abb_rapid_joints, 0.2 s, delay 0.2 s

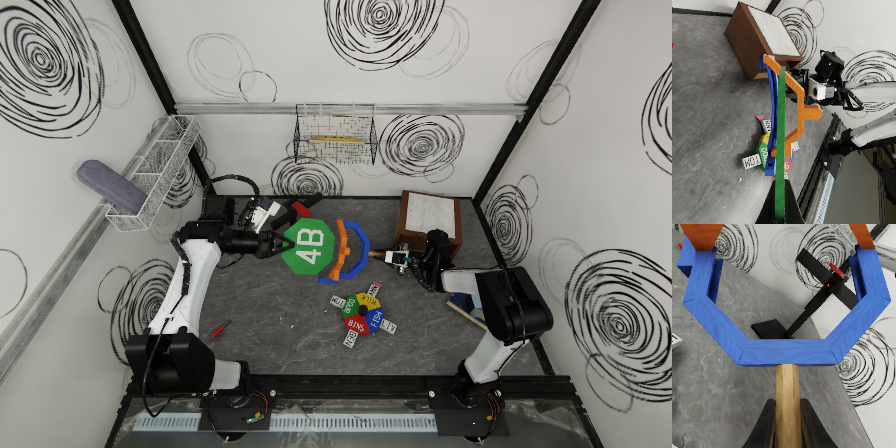R joints 10 100 42 38 -61 -54, 359 -86 148, 29 94 -16, 79 -14 59, 16. L joints 1 80 78 -63 62 16, 290 169 295, 24 -87 -42, -61 -48 64, 4. Camera -137 52 894, 64 -1 -77, 0 -100 1
T_ROB_R: MoveAbsJ [10.4,100.2,42.1,38.3,-61.2,-53.8], vmax, fine, tool0;
T_ROB_R: g_MoveTo 15.9;
T_ROB_L: MoveAbsJ [1.2,79.8,78.3,-63.0,61.7,16.3], vmax, fine, tool0;
T_ROB_L: g_MoveTo 3.7;

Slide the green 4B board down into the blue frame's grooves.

T_ROB_R: MoveAbsJ [10.8,99.5,43.9,38.8,-63.2,-54.6], vmax, fine, tool0;
T_ROB_R: g_MoveTo 0.0;
T_ROB_L: MoveAbsJ [-0.1,79.8,76.6,-58.8,59.1,13.2], vmax, fine, tool0;
T_ROB_L: g_MoveTo 0.0;
